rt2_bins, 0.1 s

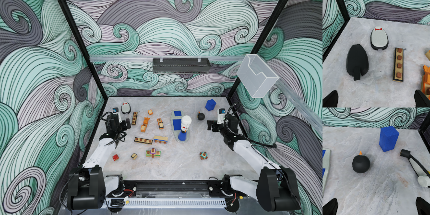R 364 -302 151, 85 -2 -53, -1 -100 3, 98. L 364 335 152, 82 16 -55, 19 -98 0, 98. Camera -138 68 869, 66 -1 -75, 0 -100 0

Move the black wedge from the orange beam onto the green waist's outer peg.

0 120 129 139 128 142 128 1 120 124 139 126 141 124 0
